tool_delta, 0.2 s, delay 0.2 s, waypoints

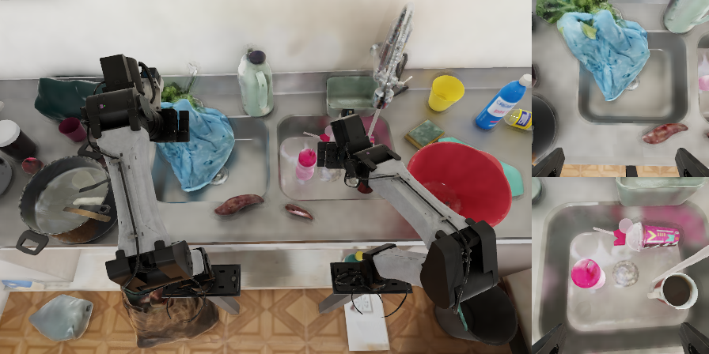R 196 745 468, 4 78 62, 100 -2 -4, 95. L -240 580 428, -2 87 50, 100 1 2, 95. Camera 1037, -1 89 47, 100 2 0

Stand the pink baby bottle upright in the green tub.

R498458548496512507500
